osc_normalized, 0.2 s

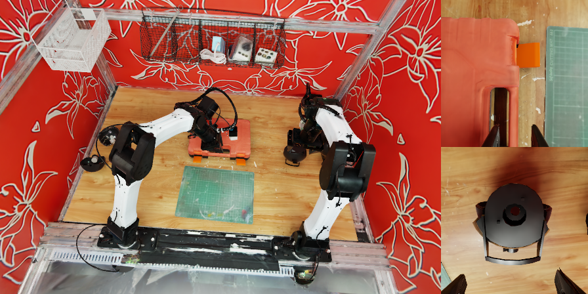R 350 -311 120, -2 1 -100, -13 -99 0, 78. L 356 3 92, 0 -51 -86, -100 -1 0, 28. Camera -153 -9 897, 54 1 -84, 6 -100 2

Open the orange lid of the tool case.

[0.039, 0.098, 0.129, -0.105, -0.227, 0.300, -0.61, 0.004, 0.006, -0.011, 0.003, 0.002, -0.002, 0.39]
